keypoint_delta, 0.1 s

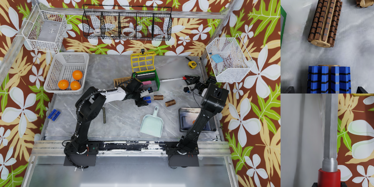R 358 913 649, -66 20 72, -5 -97 23, 24. L 58 952 486, 63 77 14, 22 0 -98, 70. Camera 981, 2 87 49, 100 -2 0

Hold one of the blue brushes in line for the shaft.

R500500500500494502501506499 L500501499499501504501501496
